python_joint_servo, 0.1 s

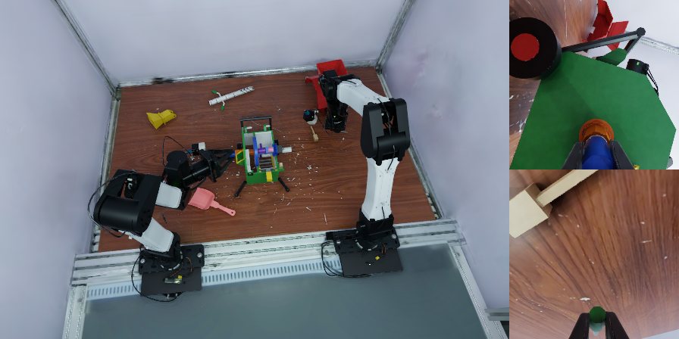R joints 7 120 92 -61 16 -62, 401 -298 47, 4 -27 -96, 93 -35 14, 11. L joints -17 90 15 62 43 -97, 285 99 120, 49 -86 -15, 30 1 95, 18. Camera -199 45 936, 46 -2 -89, -9 -100 -2
right.servo_j([0.128, 2.093, 1.611, -1.070, 0.273, -1.078])
right.gripper.move(0.011)
left.servo_j([-0.300, 1.568, 0.268, 1.080, 0.747, -1.689])
left.gripper.move(0.018)

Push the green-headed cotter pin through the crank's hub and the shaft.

right.servo_j([0.091, 2.054, 1.684, -1.157, 0.120, -0.957])
right.gripper.move(0.000)
left.gripper.move(0.000)
